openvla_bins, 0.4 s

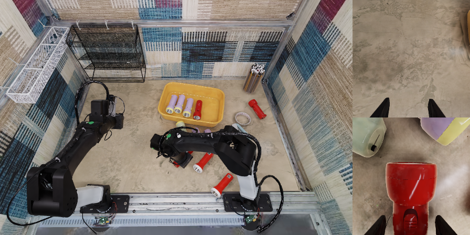R 28 192 920, 21 35 91, 75 54 -38, 58. L -281 3 910, 6 -17 98, 100 6 -5, 47. Camera 892, -1 -56 -83

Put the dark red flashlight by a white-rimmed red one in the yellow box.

128 128 129 128 128 128 150 128 128 128 128 128 128 127
